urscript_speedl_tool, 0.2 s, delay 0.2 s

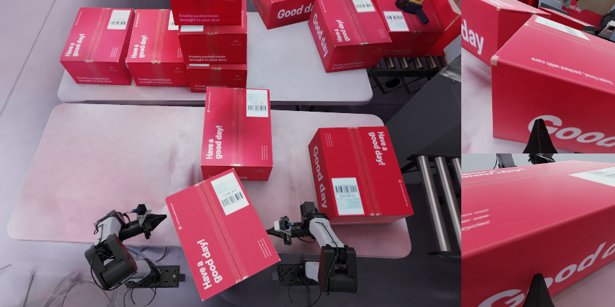R 153 1122 175, -96 27 -3, -2 7 100, 0. L -265 1111 232, 87 25 43, 49 -28 -83, 0. Camera 1248, 1 91 42, 100 -1 0

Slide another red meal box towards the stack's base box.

speedl(in_tool([0.005, -0.014, 0.009, 0.05, 0.02, -0.05]), a=5) # right
rq_move(255) # right
speedl(in_tool([0.001, 0.000, 0.003, -0.04, 0.02, 0.00]), a=5) # left
rq_move(255) # left
